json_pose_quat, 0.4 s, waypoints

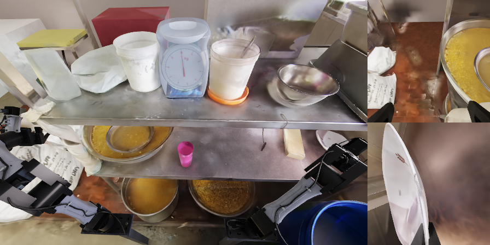R 350 -811 56, 54 -50 -68, -48 48 -74, 4. L 273 584 324, 85 1 -53, 0 -100 -1, 92. Camera -117 -51 810, 67 4 -74, 4 -100 -3
{"right": {"position": [0.350, -0.811, 0.056], "rotation": [0.163, -0.354, 0.845, -0.367], "gripper": 0.004}, "left": {"position": [0.273, 0.584, 0.324], "rotation": [0.004, -0.874, 0.000, -0.487], "gripper": 0.092}}

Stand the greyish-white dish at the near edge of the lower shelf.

{"right": {"position": [0.347, -0.810, 0.089], "rotation": [0.165, -0.353, 0.838, -0.381], "gripper": 0.000}}
